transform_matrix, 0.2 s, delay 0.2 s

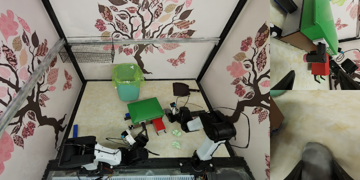R 368 -212 13, 75 34 -57, 42 -91 0, 52. L 168 21 102, 89 -35 -30, 12 -46 88, 79. Camera -124 62 889, 64 0 -76, -2 -100 -1
right matrix: 0.519 0.419 0.745 0.368 0.241 -0.908 0.343 -0.212 0.820 0.002 -0.572 0.013; gripper: 0.052
left matrix: 0.450 0.117 0.885 0.168 0.816 -0.456 -0.355 0.021 0.362 0.882 -0.300 0.102; gripper: 0.079

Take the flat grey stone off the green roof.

right matrix: 0.522 0.428 0.737 0.365 0.248 -0.904 0.349 -0.212 0.816 0.000 -0.578 0.010; gripper: 0.016
left matrix: 0.449 0.117 0.886 0.168 0.817 -0.456 -0.354 0.021 0.362 0.882 -0.300 0.102; gripper: 0.080
